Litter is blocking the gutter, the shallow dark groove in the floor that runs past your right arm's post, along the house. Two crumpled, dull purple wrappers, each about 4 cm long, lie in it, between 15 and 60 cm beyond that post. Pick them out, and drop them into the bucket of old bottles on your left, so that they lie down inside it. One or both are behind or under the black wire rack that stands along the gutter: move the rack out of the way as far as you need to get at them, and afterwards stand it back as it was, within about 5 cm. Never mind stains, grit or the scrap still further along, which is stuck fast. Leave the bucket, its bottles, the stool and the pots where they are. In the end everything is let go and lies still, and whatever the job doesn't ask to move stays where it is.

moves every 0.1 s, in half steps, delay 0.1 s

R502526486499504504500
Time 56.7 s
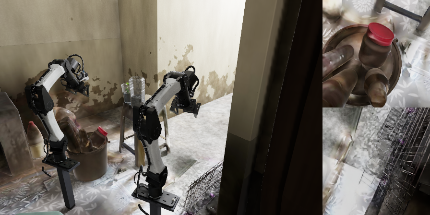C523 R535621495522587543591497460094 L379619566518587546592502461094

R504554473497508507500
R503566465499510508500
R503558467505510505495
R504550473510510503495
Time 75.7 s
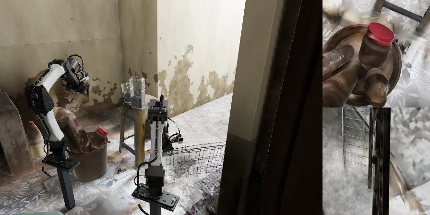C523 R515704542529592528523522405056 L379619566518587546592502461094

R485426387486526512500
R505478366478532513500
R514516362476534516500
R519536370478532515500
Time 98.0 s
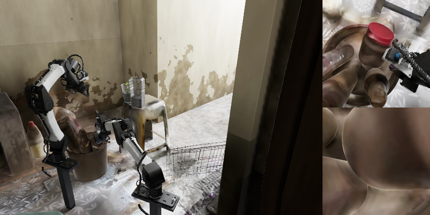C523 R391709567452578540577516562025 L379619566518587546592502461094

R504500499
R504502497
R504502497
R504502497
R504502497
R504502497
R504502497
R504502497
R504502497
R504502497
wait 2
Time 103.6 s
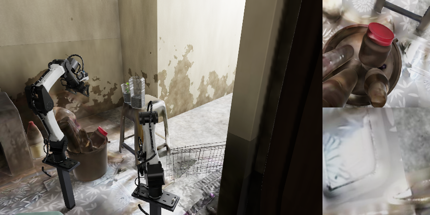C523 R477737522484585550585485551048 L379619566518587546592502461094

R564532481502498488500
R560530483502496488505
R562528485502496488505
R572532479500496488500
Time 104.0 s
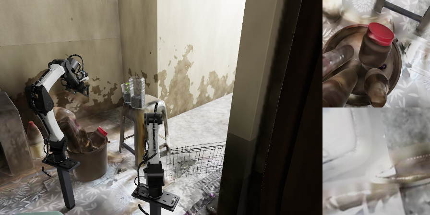C523 R489741519491586550585481549052 L379619566518587546592502461094

R560528481499496492500
R556530482499494492500
R556530482497492492500
R568534478495494491500
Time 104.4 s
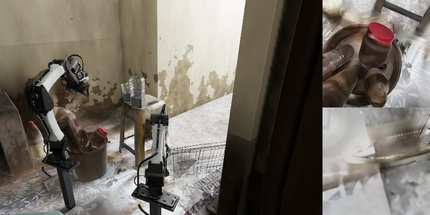C523 R501744516497587548586478547053 L379619566518587546592502461094

R554528484497494492500
R555530488497494492505
R557532490495492495505
R569536488493492493500
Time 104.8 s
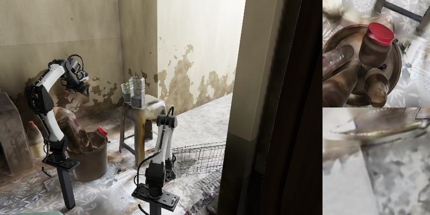C523 R512747513502589546586475545056 L379619566518587546592502461094

R557532486493494495500
R552536480487492496500
R549540475484492498500
R561544475484494498500
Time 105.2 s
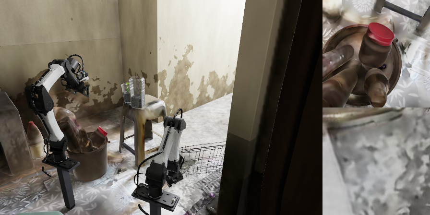C523 R524750513507588546585470543058 L379619566518587546592502461094

R549540473484494500500
R547544473482494501500
R545544475480492503500
R557548477480494501500
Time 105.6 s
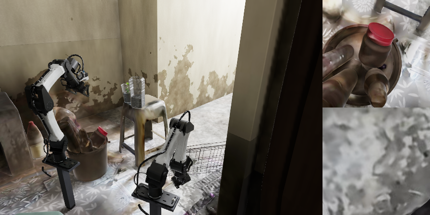C523 R536752513511590543585469543058 L379619566518587546592502461094

R545542473482496503500
R543544474481496505500
R543546476479494505500
R558548481476496503500
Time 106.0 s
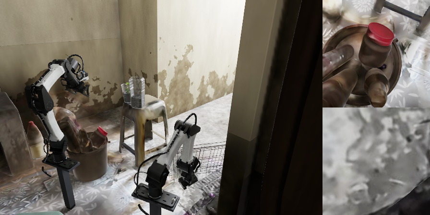C523 R548755513514591539585468543058 L379619566518587546592502461094

R543544477479496505500
R543546474477498505500
R543552474475498506500
R556554480472498504500
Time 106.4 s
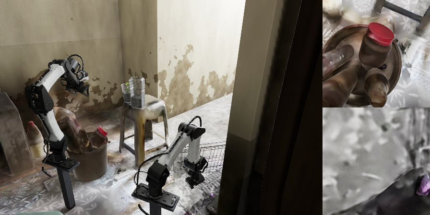C523 R560757515516592536584468543058 L379619566518587546592502461094

R543548477474498504500
R541546478475500506500
R540550480473500508500
R548556485471500508500
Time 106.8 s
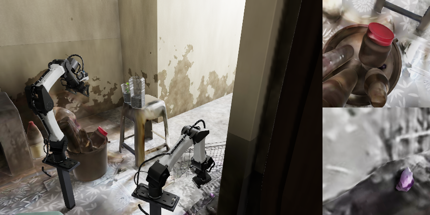C523 R572760518518593531584469544058 L379619566518587546592502461094

R537550478473500508500
R526550474473500510500
R512552470473498512500
R508556473475498512500
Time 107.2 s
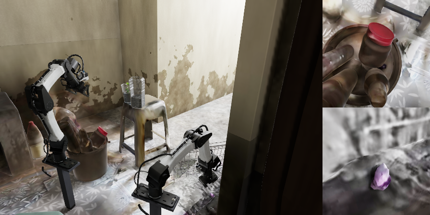C523 R583762522520594526585470544058 L379619566518587546592502461094

R502552471475498512500
R500548470477500511500
R496544472479500511500
R494542471481498509500
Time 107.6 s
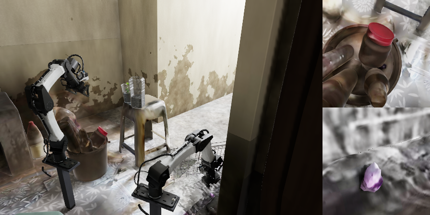C523 R587765523519596522585473545058 L379619566518587546592502461094

R494542471483498509500
R494542471483498509500
R496542472483500509500
R492538471485500508500
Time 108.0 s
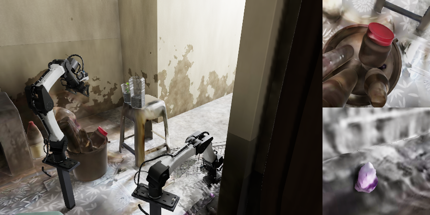C523 R589766524519596520585474545058 L379619566518587546592502461094

R487536469485498508500
R481536468487498508500
R482534470487498508500
R483534470489498508500
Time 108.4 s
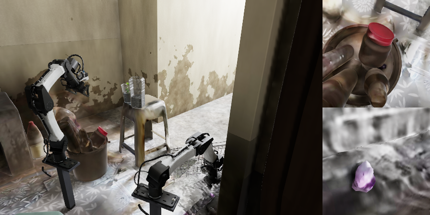C523 R590766524518597519586475545058 L379619566518587546592502461094

R483534470489498506500
R484530474489498506500
R489518483492500503500
R495506495
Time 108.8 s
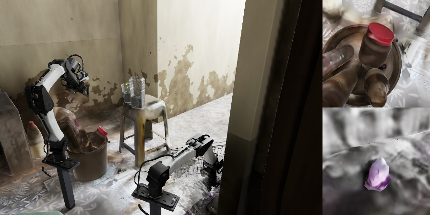C523 R588770520515598514586480547058 L379619566518587546592502461094

R502496502
R503494506
R503494506
R503494506
R503494506
R503496506
R503494506
R503494504
R503496504
R505496503
R505496503
R503496504
R503496504
R503496504
R502496502
R502496502
R502496502
R503502504500498500500
R503508506
R505510505
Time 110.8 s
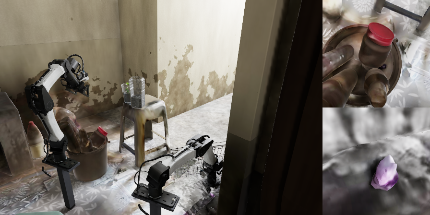C523 R588771520515598513586481547058 L379619566518587546592502461094

R505516505500496500500
R498528500498494502500
R491536495496494503500
R482546486493494505500
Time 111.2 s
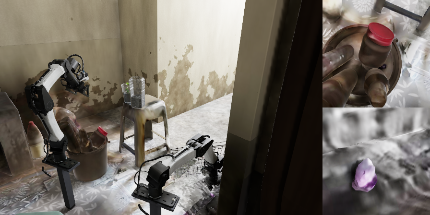C523 R591769523518597516585477547058 L379619566518587546592502461094

R477552481491494507500
R481550483493494507500
R483546482493494507500
R481546483493492507500
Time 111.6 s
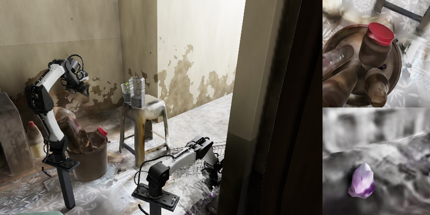C523 R592771524518597516584476548058 L379619566518587546592502461094

R480544485493492507500
R479548483491494507500
R477550481491496507500
R477548481491496507500
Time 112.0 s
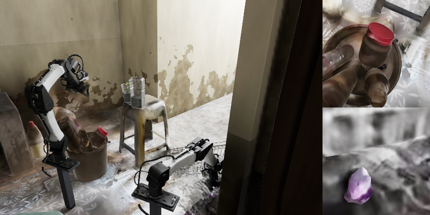C523 R593773524519597517583475549058 L379619566518587546592502461094

R476548477491496509500
R479548479491498507500
R479546479493498507500
R477546479493498507500
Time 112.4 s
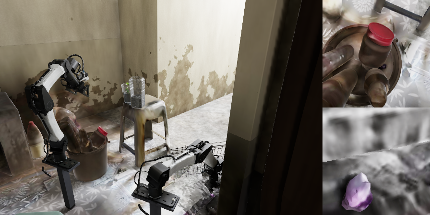C523 R593776525519597517583476550058 L379619566518587546592502461094

R479548479493498507500
R479546481493498507500
R479548481493498507500
R479548479491498509500
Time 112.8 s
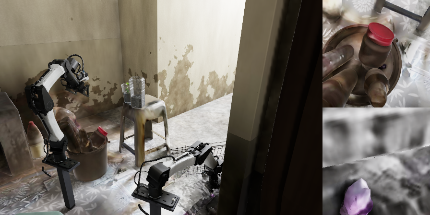C523 R593778525519597517583475550058 L379619566518587546592502461094

R479548479491498509500
R476548477491498509500
R472550476491498509500
R474548475491498509500
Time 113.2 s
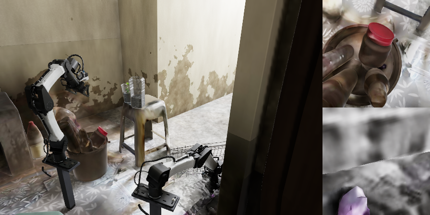C523 R594781526519597517583475550058 L379619566518587546592502461094

R474546475491498509500
R474544475491498509500
R474544477493498507500
R474544477493498507500
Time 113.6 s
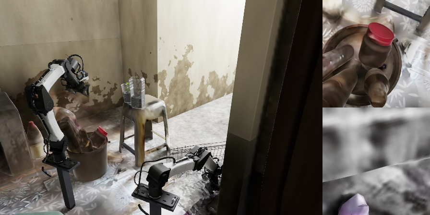C523 R594783526519597516583476550058 L379619566518587546592502461094

R474546475493498507500
R476546477493498507500
R474544475493498507500
R472544472491498509500
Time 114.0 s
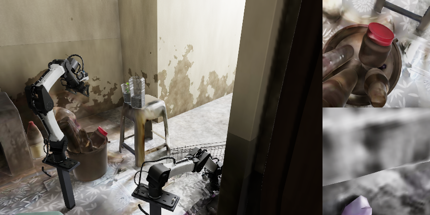C523 R595783527519597517583475549058 L379619566518587546592502461094

R469544470491498509500
R469544470491498509500
R467544470491498509500
R470540474493498507500
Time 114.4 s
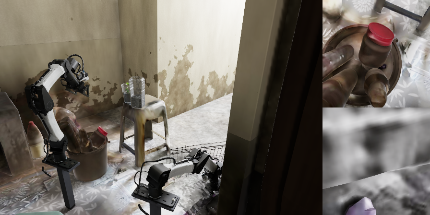C523 R594785526518597516583476550058 L379619566518587546592502461094

R479522483495498507500
R500500500500500500500
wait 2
R498498500
hold
R495500497500500500495
R493502493500500500495
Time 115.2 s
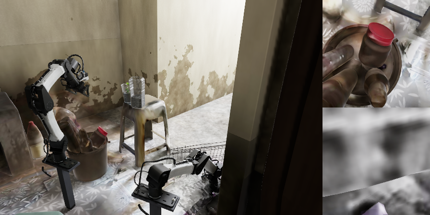C523 R594786525518597516583477550057 L379619566518587546592502461094

R491502491500500500493
R492504489500500500493
R493504491500500500493
R495502495500500500495
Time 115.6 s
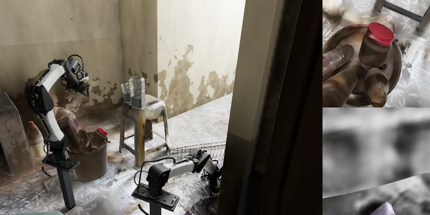C523 R593786525518597516583477550048 L379619566518587546592502461094

R495502497
R497502496
R497502494
R497502494
R497502494
R495502495
R495502495
R495502495
R495504493498500500495
R495504493498500500495
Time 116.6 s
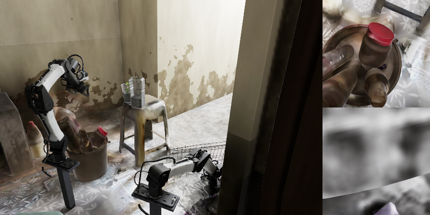C523 R592786524517597516584477550043 L379619566518587546592502461094

R495504495498500500492
R497504494498500500492
R497502494498500498494
hold
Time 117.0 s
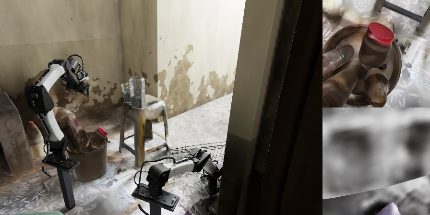C523 R592787524517597516584478550032 L379619566518587546592502461094

hold
hold
hold
R499502496500500500495
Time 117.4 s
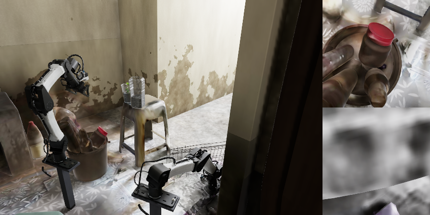C523 R592787524517597516584477550031 L379619566518587546592502461094

R499502496500500500495
R500500498500500500492
R498500498500500500492
R500500498500500498495
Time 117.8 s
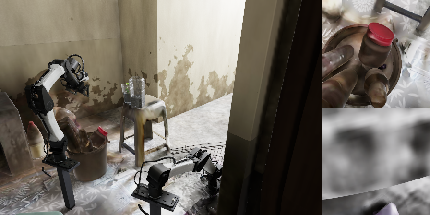C523 R592787524517597516584478550028 L379619566518587546592502461094

R500500498500500498506
hold
hold
hold
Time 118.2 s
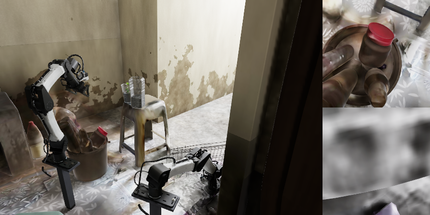C523 R592787524517597516584477550028 L379619566518587546592502461094

hold
R507478505
R514456512
R514424510498498502500
R516394512498496502500
R504360499499490504500
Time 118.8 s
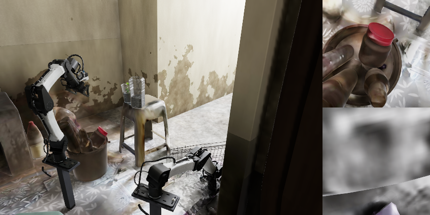C523 R589786522515598513584481551028 L379619566518587546592502461094

R502334500503486504500
R514358514508488499500
R508364511512490496500
R480372491512488500500
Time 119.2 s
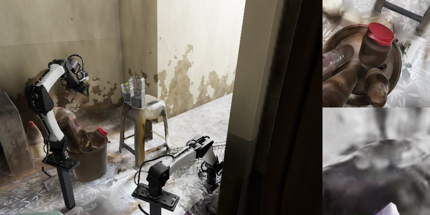C523 R585772516509599508582489556028 L379619566518587546592502461094

R445368470509488507500
R447356484513488504500
R454352501518490501500
R446354506520490499500
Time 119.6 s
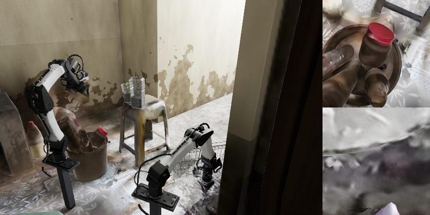C523 R572756505501600503580497560028 L379619566518587546592502461094

R430364506520492501500
R414374509519492503500
R404382520519492503500
R399386525519496505500
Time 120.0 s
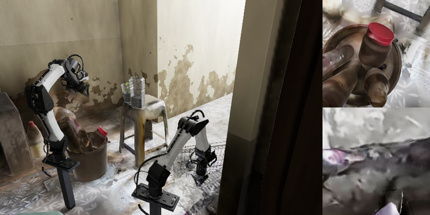C523 R559738499498600505577499563028 L379619566518587546592502461094

R393390530519500505500
R387394529519504507500
R395408530518506510500
R403420528516508510500
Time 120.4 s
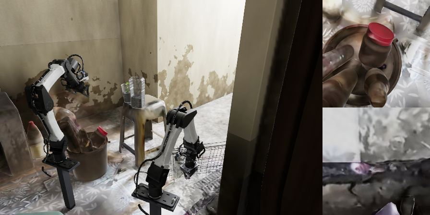C523 R542725500496600509574497567028 L379619566518587546592502461094

R411430525512510512500
R432446516508510511500
R428446519508510511500
R424446519510510511500
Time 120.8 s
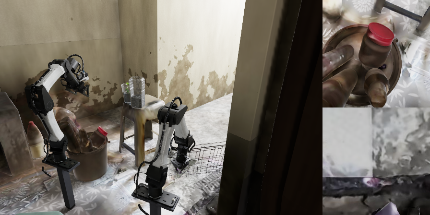C523 R530718502494599513575496566028 L379619566518587546592502461094

R410440521510508513500
R426446521510508513500
R429448523510510513500
R423450523510512513500
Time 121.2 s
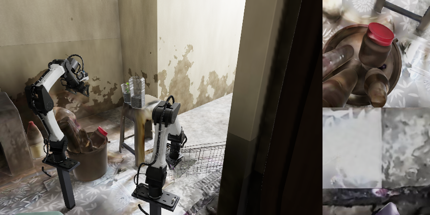C523 R520713504493599515575496566028 L379619566518587546592502461094

R409446526510510513500
R425450523510508513500
R427450525510510513500
R425452525508512515500
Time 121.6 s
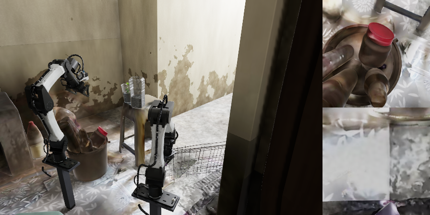C523 R508709508491598517576496565028 L379619566518587546592502461094

R410448531510510515500
R428450531512510512500
R429446539514512514500
R426442547516512514500
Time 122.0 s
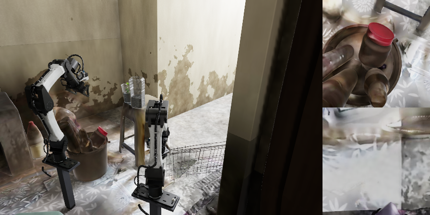C523 R497707509488598517577498564028 L379619566518587546592502461094

R411438557518510515500
R427438555518510514500
R429440555518512515500
R424442558518512515500
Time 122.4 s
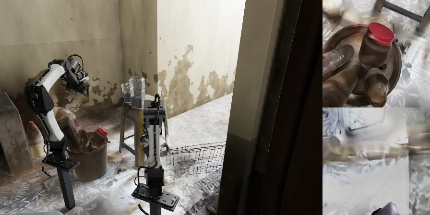C523 R487704513486597520578499562028 L379619566518587546592502461094

R410440562520510515500
R425444555518508514500
R429452555516510514500
R426456559516512516500
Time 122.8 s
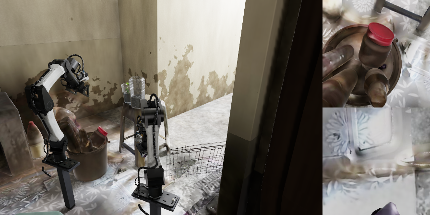C523 R476700517482596524579500561028 L379619566518587546592502461094

R411456566516510516500
R426460557516508514500
R426460563518510515500
R425458566520512515500
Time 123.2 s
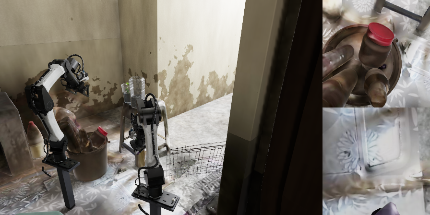C523 R465698522479594526580502560028 L379619566518587546592502461094

R410456574523510517500
R423456568522508515500
R423456570523510517500
R422456572523512517500
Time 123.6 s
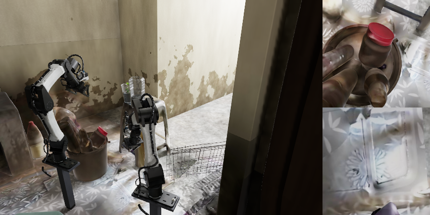C523 R455697527476593529581503558028 L379619566518587546592502461094

R406454576523510519500
R421454566523508517500
R419454568523508519500
R417454571521510521500
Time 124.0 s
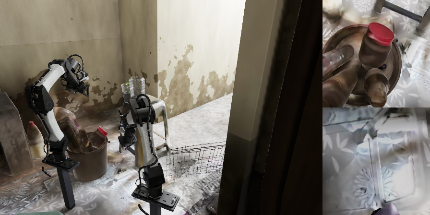C523 R446697532473591532582504557028 L379619566518587546592502461094

R404454579524508523500
R417454565523506521500
R417452565523506521500
R413454567522508523500
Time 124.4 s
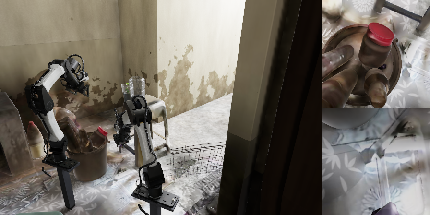C523 R435696538469588536583507555028 L379619566518587546592502461094

R400452577524508525500
R414454563522506523500
R414454561522506523500
R409452566522506525500
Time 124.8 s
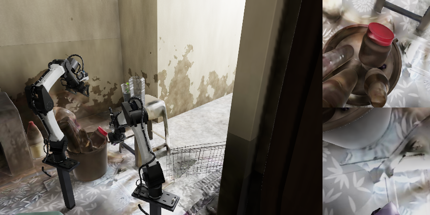C523 R424696544464584540583510555028 L379619566518587546592502461094

R398452574524506527500
R412452561522506525500
R411456557522504525500
R410460562522504527500
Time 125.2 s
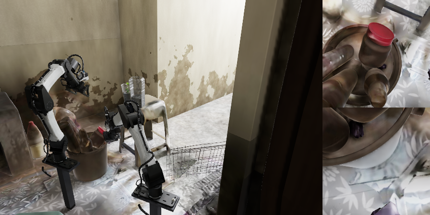C523 R414697550460581543583513554028 L379619566518587546592502461094

R397462570525504531500
R405484567522504527500
R416496561520504523500
R433494554517504522500
